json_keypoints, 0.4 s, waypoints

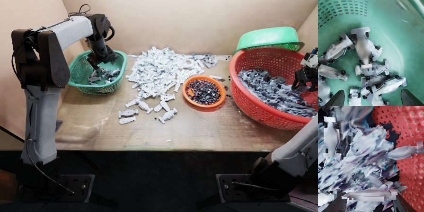R 337 -591 106, 16 -12 -98, -19 -98 9, 62. L 524 250 67, 25 11 -96, 67 -74 9, 75. Camera -84 -11 549, 60 0 -80, 0 -100 0
{"right": {"points": [318.7, -577.6, 223.9, 345.3, -551.4, 102.7, 329.7, -631.5, 109.7]}, "left": {"points": [493.4, 236.9, 182.4, 555.4, 215.2, 71.3, 491.9, 285.5, 62.9]}}

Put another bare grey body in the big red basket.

{"right": {"points": [317.2, -580.3, 230.3, 343.7, -560.3, 109.1, 330.0, -633.3, 117.1]}, "left": {"points": [493.2, 237.0, 182.4, 555.5, 215.0, 71.4, 491.8, 285.7, 62.8]}}
